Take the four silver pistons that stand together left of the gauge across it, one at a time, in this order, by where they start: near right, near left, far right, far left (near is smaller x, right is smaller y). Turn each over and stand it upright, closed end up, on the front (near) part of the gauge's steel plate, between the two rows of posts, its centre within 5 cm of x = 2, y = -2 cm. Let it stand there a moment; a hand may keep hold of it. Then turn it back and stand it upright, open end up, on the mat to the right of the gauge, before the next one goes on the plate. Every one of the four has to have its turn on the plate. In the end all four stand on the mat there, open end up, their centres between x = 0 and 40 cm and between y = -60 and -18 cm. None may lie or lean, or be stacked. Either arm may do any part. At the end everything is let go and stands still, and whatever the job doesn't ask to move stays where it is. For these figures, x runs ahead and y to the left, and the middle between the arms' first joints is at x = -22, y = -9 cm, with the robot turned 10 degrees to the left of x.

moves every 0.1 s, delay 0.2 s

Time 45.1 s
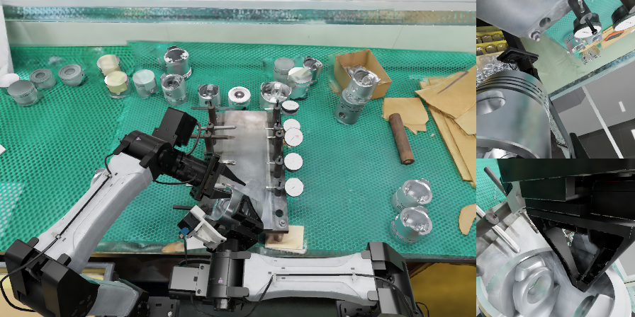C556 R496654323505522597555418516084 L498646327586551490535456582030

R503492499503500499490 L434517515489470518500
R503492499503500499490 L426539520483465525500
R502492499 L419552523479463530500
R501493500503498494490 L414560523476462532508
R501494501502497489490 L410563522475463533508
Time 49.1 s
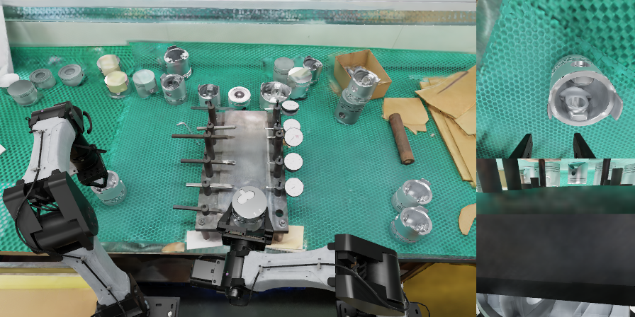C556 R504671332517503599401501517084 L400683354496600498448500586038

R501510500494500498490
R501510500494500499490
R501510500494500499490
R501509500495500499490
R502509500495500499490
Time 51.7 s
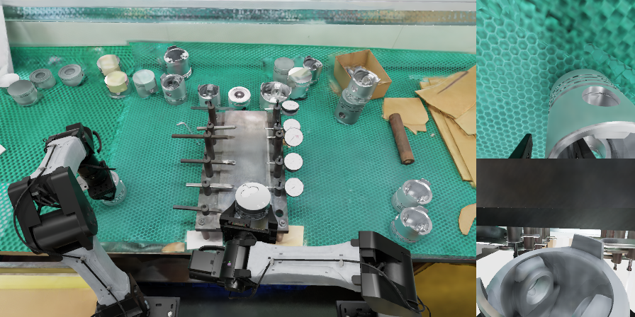C556 R506667331519526595402504518085 L399701353496600500451498587038

R546472493514512561490 L501505496
R560477502515517566490 L501505496498500500462
R566481508517520569490 L501505496498500500462
R570486512519524570490 L501505496498500500483
R572488514520526570490 L501505496498500500488
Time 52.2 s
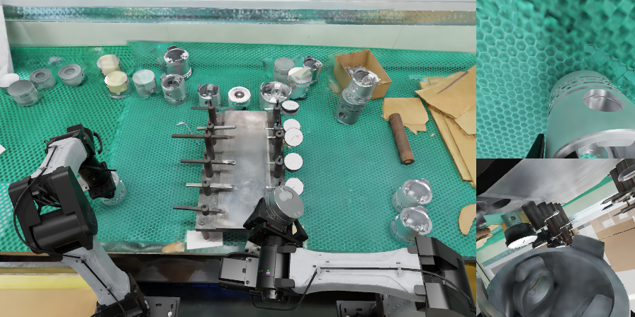C556 R523661326515527595419448528085 L399702353496600500451498587014

R571488514523529570490 L501505496498500500488
R572488512526530569490 L501504496498500500488
R571490516530535566490 L501504496
R570493519533539563490 L501504496
R566500531539546556490 L501504496
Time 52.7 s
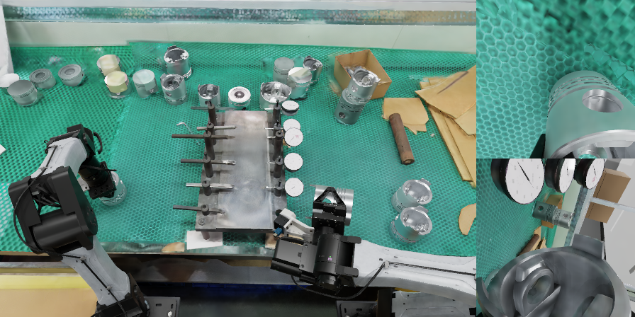C556 R555659329530526592494405529085 L399702353496600500451498587012

R561506541543551551490 L501504495
R556512551549552544490 L503498492497500499490
R551512558554550539490 L504493489496500498490
R548507562561546534490 L506475485494501497490
R549504564566543529490 L509457482493501497490
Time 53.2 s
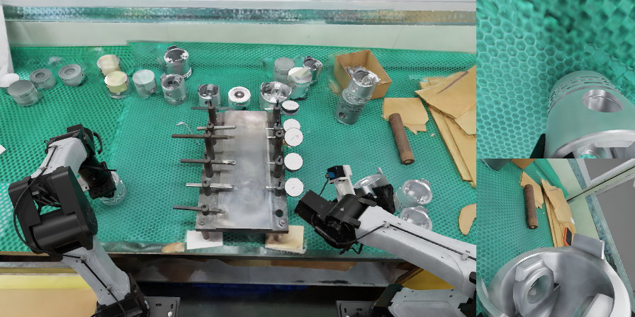C556 R586666339573525564551418475085 L399702353496600500451498587012

R546508561565538520490 L515436483500507496490
R545512557562533513490 L519421491510513497490
R533522542550524506490 L534414488521524496490
R523528529540516500490 L549408481528533494490
R513533518530509496490 L562411472532541493490
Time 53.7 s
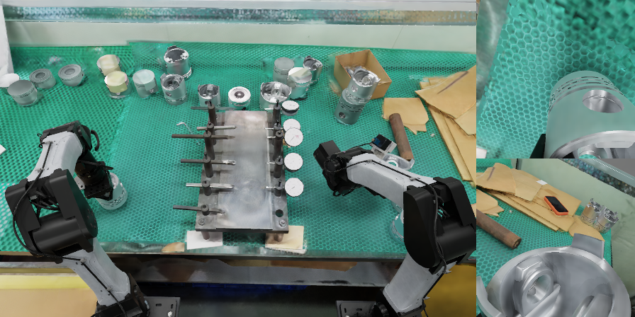C556 R607677359593524528534468412085 L403693347502600493457507590012

R508536515524505493490 L572420466531547491490
R507531511519503492490 L575428464531551491490
R506526508515502491490 L574431466533554491490
R506515508514502490490 L575433472537557492490
R506507507513502490490 L576433477541560493490
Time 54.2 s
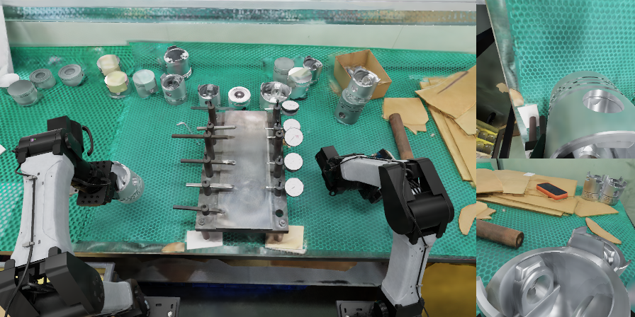C556 R611696363595524521525489404085 L423666334514597519503480598012

R506503505511502489490 L581444490544566491490
R506501504510501488490 L584453501547570488490
R505500503509500486490 L590467511548574484490
R504498502509500485490 L594479515548576480490
R503496502508500485490 L597484515549576474490
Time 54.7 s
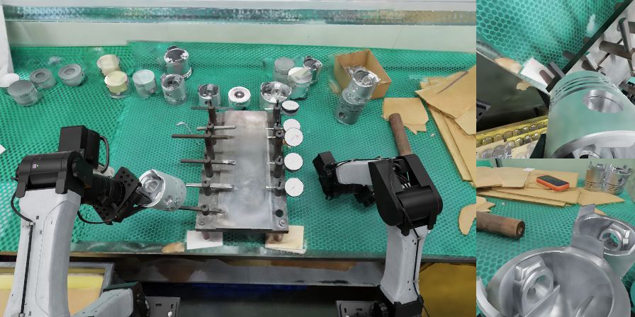C556 R611703364595523522524495403084 L448654324543586527563450560012

R503496501507500486490 L598483516549574469490
R503496501506500488514 L591481514546565465490
R503496500506501489511 L584477509542558462490
R503495500505501490511 L564472503533542464490
R501500500503500494500 L547469498524530468490
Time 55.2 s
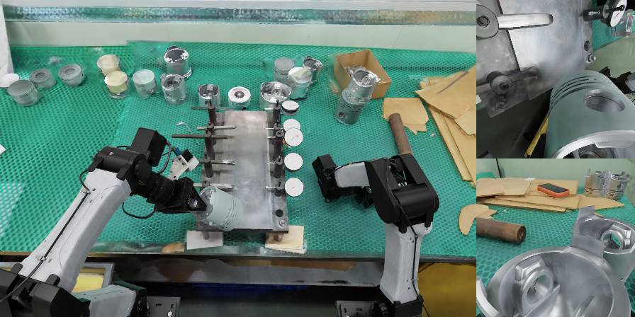C556 R612703364596515523524497403089 L479665325571570498568430479012

R495495498502498496500 L531463496517519472490
R489489495501496498500 L523460496512512476490
R482470488498493499500 L520459496509509478490
R479450483497491501500 L519460495507507479490
R475437473494488502500 L518460495506507480490
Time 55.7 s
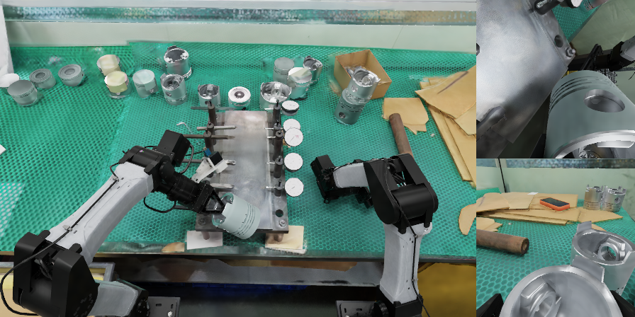C556 R610699364596508525526497403094 L488668325578561487549428451012

R473436464489485502500 L518460495506506480490
R461451452480476498500 L517461495505506481490
R452465444473469495500 L515464494504505482490
R443476440470460490500 L512467494503504485490
R440479440470455487500 L509473494501504487490
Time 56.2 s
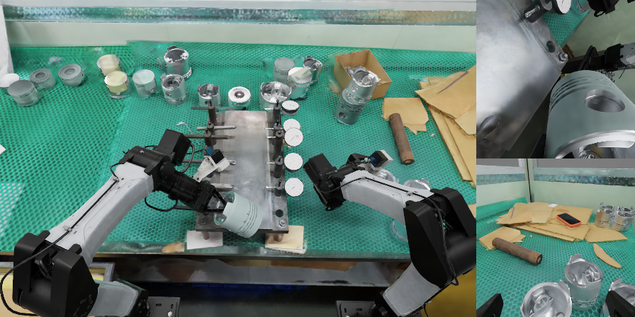C556 R596671353588510547548495412094 L490666326581557487543427447012

R438482440472450481500 L507481495499503490490
R437484442475447477500 L505490496497502493490
R433490446480449472500 L503496496497501496490
R430495449485451469500 L501499498
R424497453491458468500
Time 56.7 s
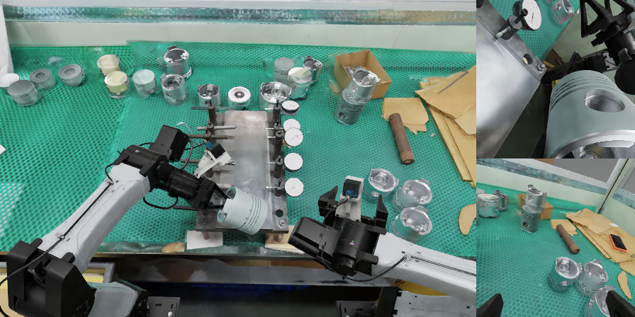C556 R566656331539517590589467468094 L493658325587548486533424444012

R420494454495463471500 L500502500
R417493456499471473500 L499503500
R417493457501476474500 L499503500
R417493467502485476500 L499503500
R418493477502491477500 L500503499
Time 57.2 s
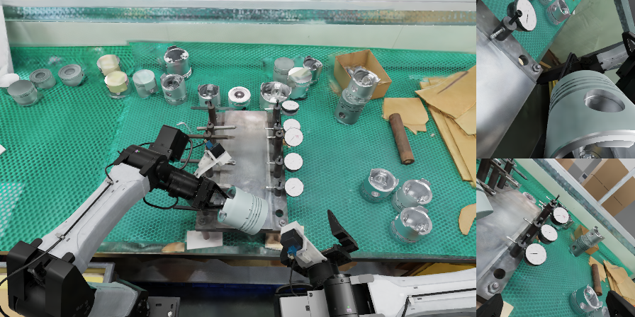C556 R532652312491519598573434520094 L493657324587546485531423444012

R424495492502498480500 L500503499
R432497502502501482500 L499503500
R454501507501502486500 L499503500
R472503508500502490500 L499503500
R488504504500501493500 L500503499
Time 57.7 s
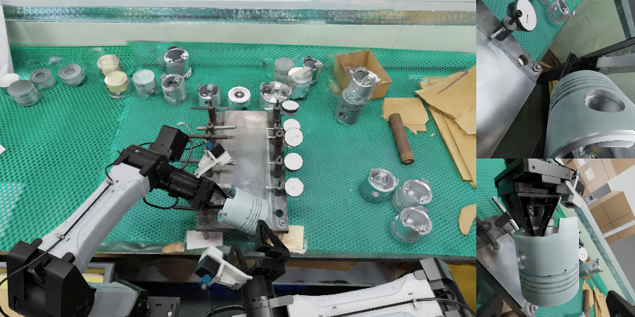C556 R500647306486519597552418524094 L493657324587546485531423444012

R493505502499500496500 L500502500
R495508502
R495509501
R495509502
R495509502
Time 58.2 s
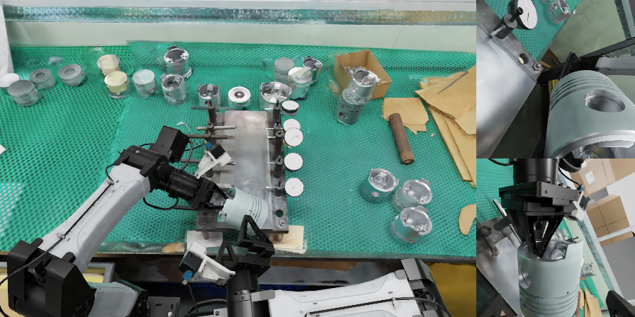C556 R496646307488520597546414523094 L493658324587546485531423445012

R496509501
R496508500
R497506499
R499504499
hold
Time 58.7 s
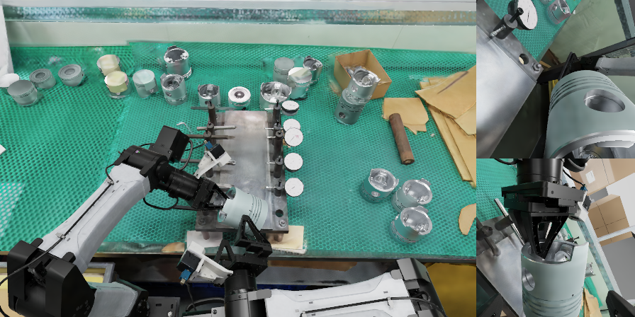C556 R495647307488520597545414523094 L493658324587546485531423445012

hold
hold
hold
hold
R501500503500501500500
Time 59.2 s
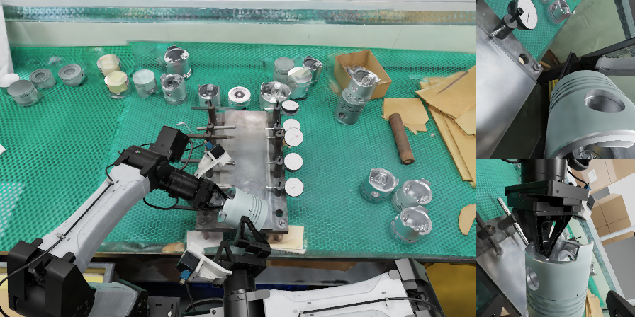C556 R495648307488521597545414524094 L493658324587546485531423445012

R501500505
R502503515501505500500
R503506524501508500500
R503509532501510499500
R502509535501511500500
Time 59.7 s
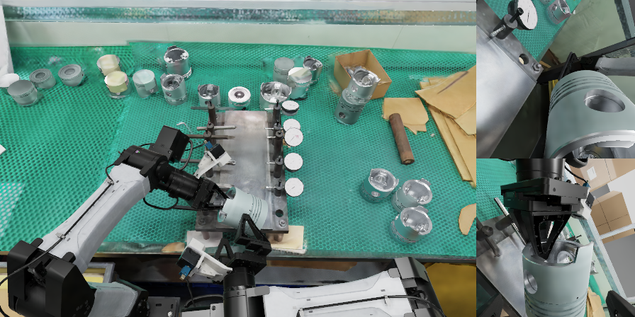C556 R496649310491521597547415523094 L493658324587546485531423445012

R501504530501509501500
R500501524501508502500
R499499514501504502500
R498498506
R498497502501500501460
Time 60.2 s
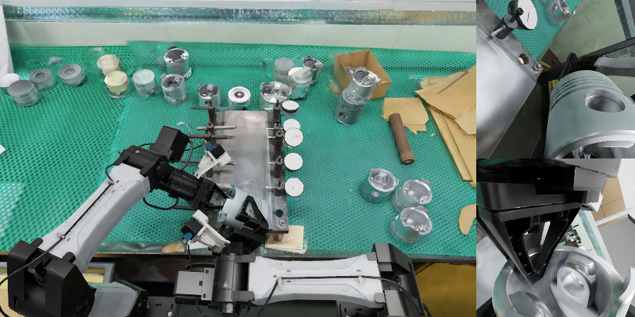C556 R498653322505521598549414516094 L493658324587546485531423445012

R499497500501500500460
R499498500500500500460
R499498500500500500460
R498498500500500500460
R498498500
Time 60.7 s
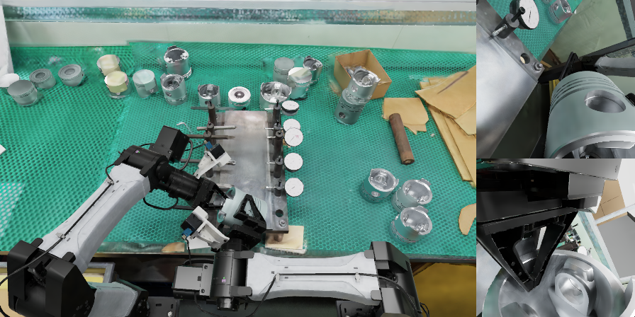C556 R498653323506520598550415515084 L493658324587547485532423445012

R498498500
R499498500 L499499500500500500519
R499498500 L498499500500500500519
R499498500 L490495499499497500516
R500494500 L481495500498493503500
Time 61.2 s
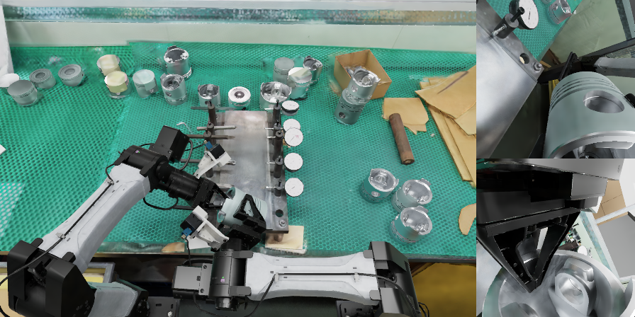C556 R498654323506522597550415516084 L493658324588546484531422445021

R500494500 L467489502498486504500
R501494500 L456485502499481507500
R502493501503500499490 L446490499500477513500
R503494501503500498490 L441497497498475518500
R503495501502500498490 L437511496496473525500
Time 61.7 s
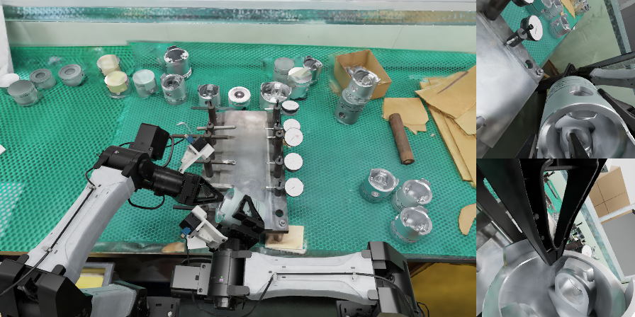C556 R497654323506523597552416517084 L485651327590542497535421449030

R502494501 L432524497493472531500
R502495501502498493490 L436531498492474532508
R502496501502497487490 L440531498492477531508
R503500503501494471490 L455528497493484526505
R505503504501491457490 L466525497493489522500
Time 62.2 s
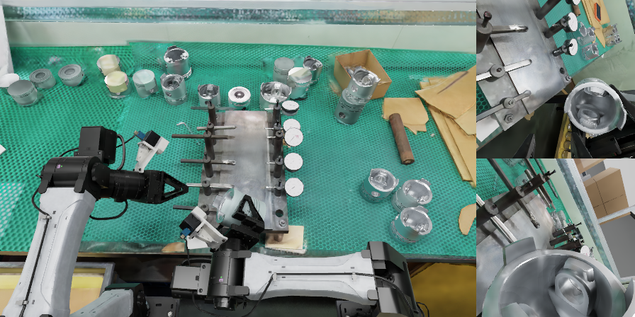C556 R497654323506523597547413518084 L465647329579555526561430462035

R507506505500489444490 L476522496494493517500
R508505506500488438490 L479521495494494515500
R508502507500487435490 L481520495494495513500
R508502507500487433490 L483519495494495513500
R508500507500487432490 L483519495494496512500
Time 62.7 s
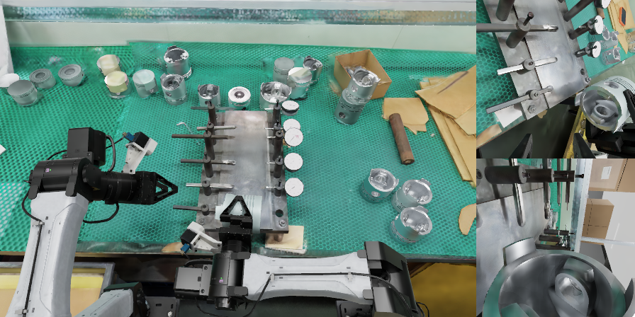C556 R498658324507524597490404525084 L459649330571563532571437468037

R508497507500487433490 L484518494494496512500
R509498510500488433490 L485517495495496511500
R511500513501490434490 L487515496496497510500
R513503519501493440490 L489512498497498508500
R513505523502496445490 L492510499498498506500
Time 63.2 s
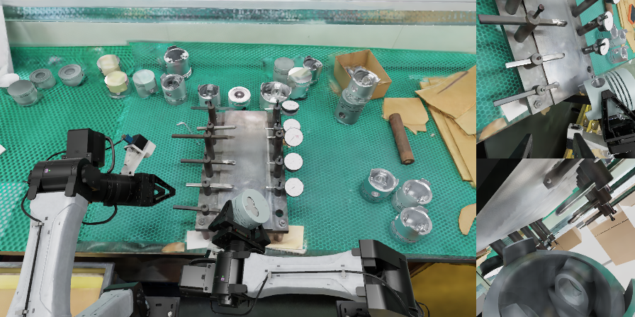C556 R500663326511525596419447523084 L457651329567567532574439472037

R511509520503497459490 L495507500498499504500
R507511514504498471490 L498505500
R503513507504498483490 L499501501
R499510504505499492490
R499508502507499496490
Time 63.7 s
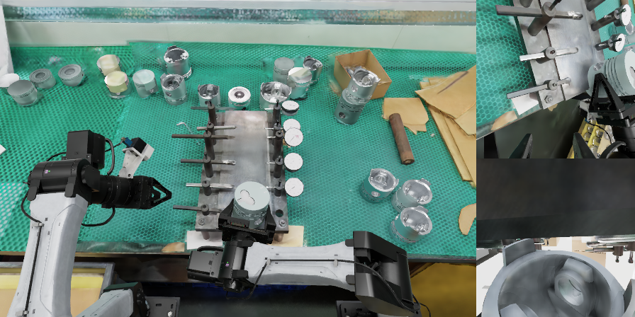C556 R505669332519522596402499519084 L454653328562572532579444474037

R500508500509499497490
R501506499511499498490
R500507498511499498490
R501507499509499499490
R501506498507499500490
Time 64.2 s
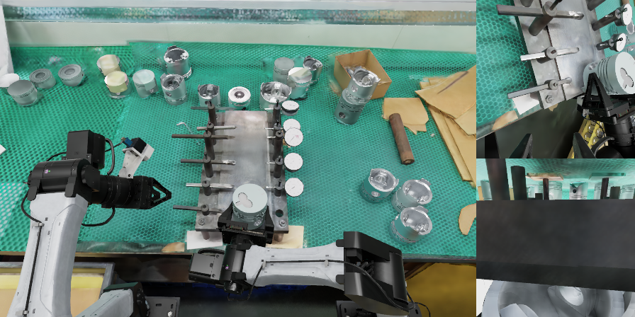C556 R504672333519515597402504518084 L454654328561572532579444474037

R501506499505499500490
R501506499503500501490
R501505500
R502505500
R502505500
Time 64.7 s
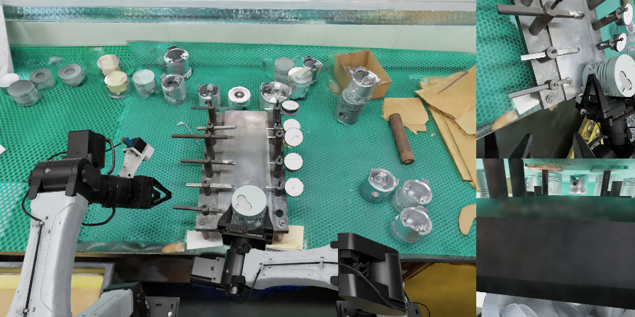C556 R504672332518509598402505517084 L454654329561572531579444475037

R501505500
R501505500
R500505500
R500504500
R500504500
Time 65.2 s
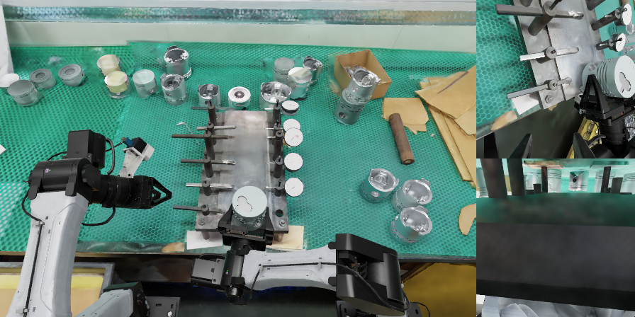C556 R504672332517507598402504517084 L455654329562572531579444474037

R500504500
R500504500
R500504500
R500504500
R500504500
R500504500
R500504500
R500504500
R500504500
R500504500
R500504500
R500504500
R500504500
R500482499491500501490
R500461498484500502490
R500461498486500502490
R502464497492500502490
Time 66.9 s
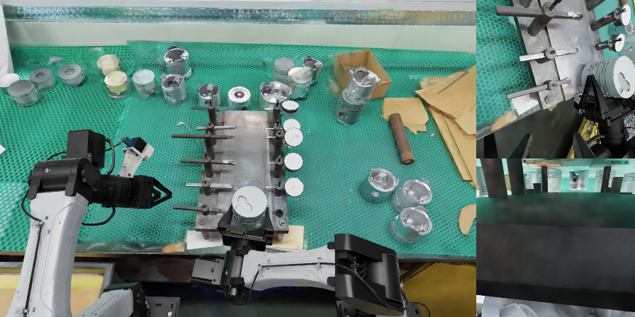C556 R504672332518509598402505518084 L455653329562572531579444474037

R506466497
R506466499505499498490
R504466499507498499490
R503466499507498500490
R504466499508499504490
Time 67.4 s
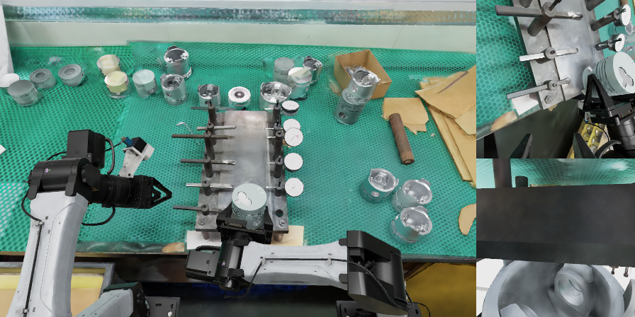C556 R504672332520526595402505519084 L455653329562572531579444474037

R506467498509500507490
R515469495511503522490
R523471491512505536490
R540473491514509550490
R552475494514513559490
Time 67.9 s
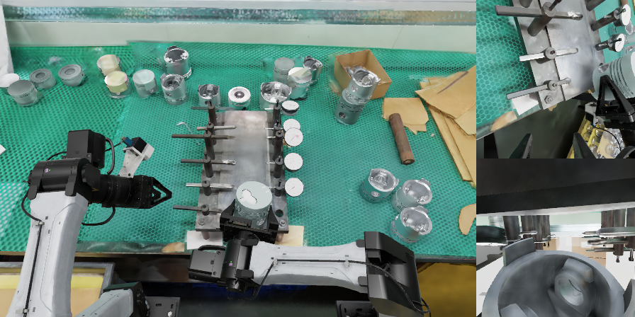C556 R506665330517527595402493520084 L455653329562572531579444474037

R565480503516518565490
R573486508517522568490
R578490512519525568490
R580491514520528569490
R579492514524530568490
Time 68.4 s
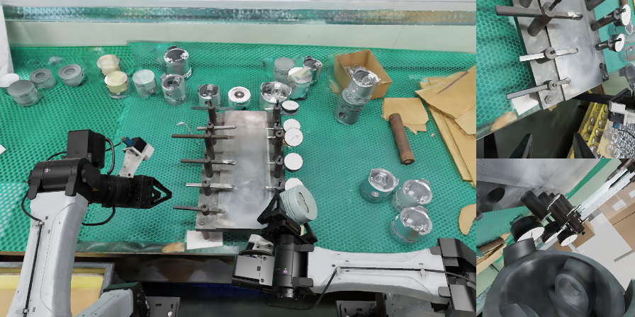C556 R530659327517527595437429531084 L455653329562572531579444474037

R578492513526532567490
R574497514531536564490
R570502515534539562490
R562511518539541558490
R557517520544543555490
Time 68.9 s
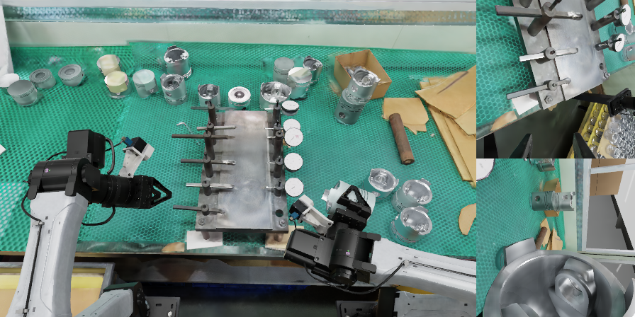C556 R564659330538525589524404517084 L455653329562572531579444474037

R552520522551543552490
R549521525556544548490
R544525524557540540490
R541526523557536533490
R529535518548526521490
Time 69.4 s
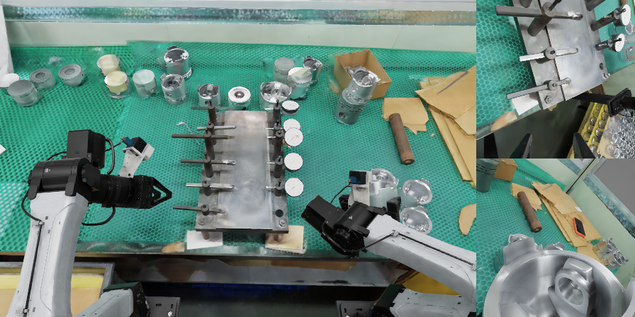C556 R590669335573524564565445447084 L455653329562572531579444474037

R520541514538518512490
R510545512528510504490
R507544510522506499490
R505534509519504497490
R505524508516504495490
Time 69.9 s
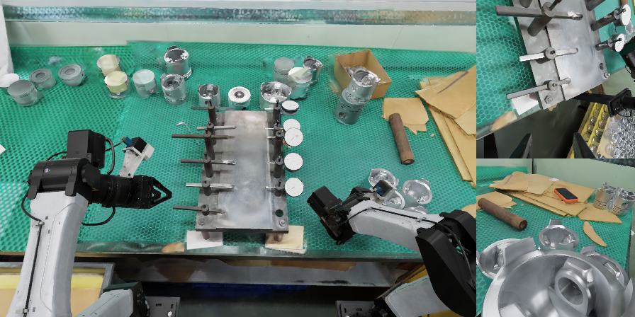C556 R599689339585524547551487415084 L455653329562572531579444474037

R504513507514503494490
R505507505512502493490
R505502503511501491490
R505500500510500489490
R505500498508499486490
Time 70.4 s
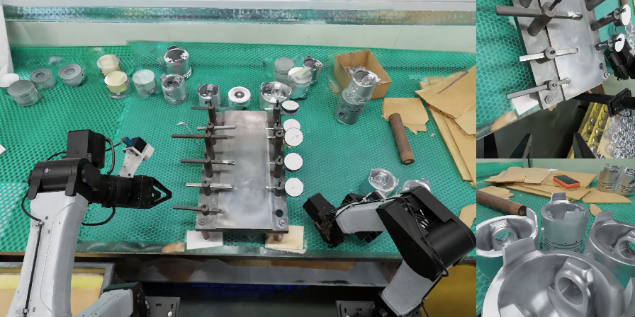C556 R599702341585523547548497413084 L455653329562572531579444474037

R504498497508499485490
R504498496506499487514
R504498496505500489512
R504498496504500491511
R504503495501500494500
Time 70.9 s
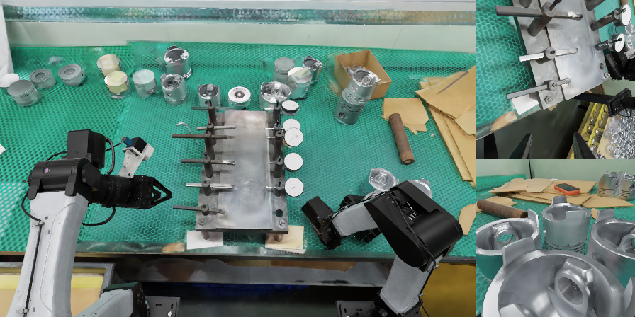C556 R600702342586514548549500413089 L455653329562572531579444474037

R503505494499499496500
R502505493498499496500
R496495490497495497500
R490484489497492497500
R487465482496488498500
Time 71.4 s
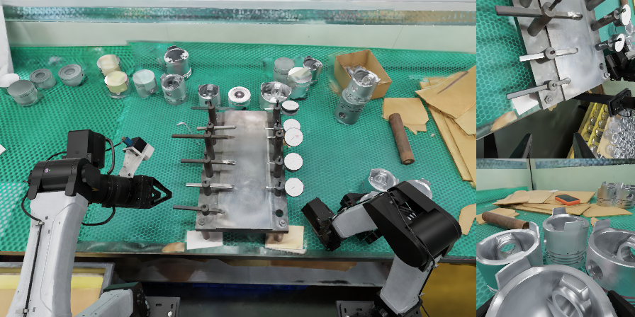C556 R600700342586508550550502413094 L455653329562572531579444474037

R487452477494486498500
R488442471490483496500
R489441468486481494500
R488448469484480491500
R485453473485479490500
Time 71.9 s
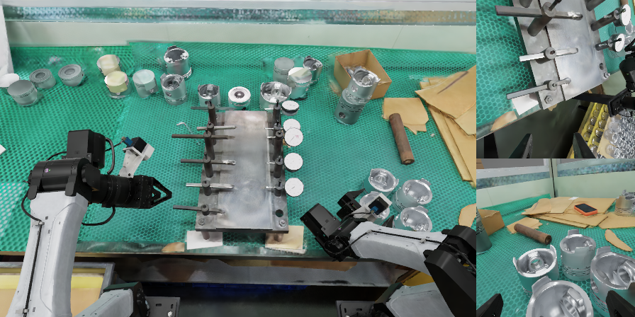C556 R591680337575508566565509425094 L455653329562572531579444474037

R487467480486483489500
R492480485488487490500
R499494491490494492500
R500502495492497494500
R500505498493499497500
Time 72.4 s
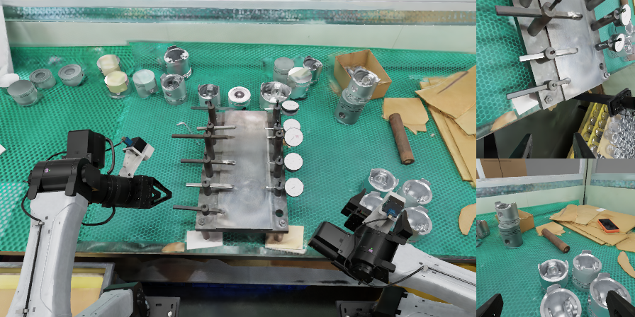C556 R584661329556509582582500443094 L455653329562572531579444474037

R499506499495500499500
R499506500496500500500
R498506501496500500500
R498506501497500501500
R498504501
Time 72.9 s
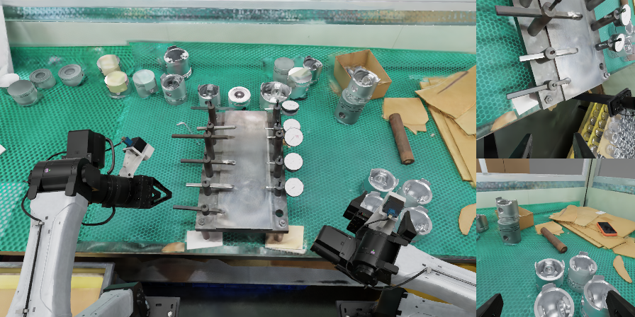C556 R585660328555510583583495445094 L455653329562572531579444474037

R499503501
hold
hold
hold
hold
